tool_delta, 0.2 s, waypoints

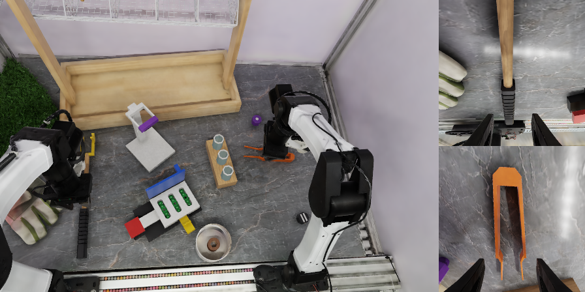R 253 816 387, 0 100 0, -12 0 -99, 58. L -281 795 190, 7 96 -27, 99 -3 13, 39. Camera 865, 10 90 43, 99 -11 0

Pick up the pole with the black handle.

R500500500500500500501 L489495505504494498500
